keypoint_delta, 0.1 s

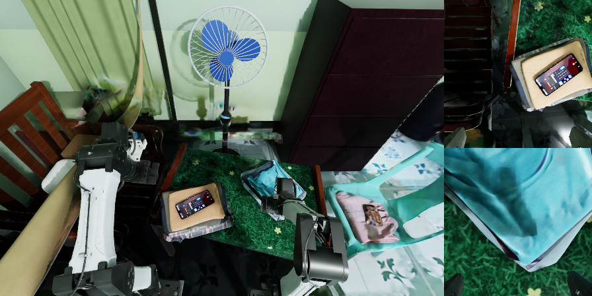R 254 846 431, 7 89 45, 99 -1 -14, 95. L -254 564 394, 3 89 45, 100 1 -8, 95. Camera 943, 1 74 68, 100 -2 0

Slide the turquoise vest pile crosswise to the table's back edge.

R470498508540497527521499464
